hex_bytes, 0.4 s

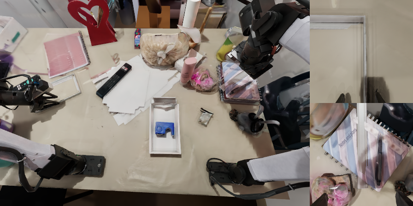R 330 399 306, 41 88 25, 54 -1 -84, 80. L -495 553 240, 51 81 29, 48 1 -88, 33. Camera 580, -2 93 37, 100 2 0

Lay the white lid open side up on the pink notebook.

80080080080080080020E7FD8008027F57F87F9A5B
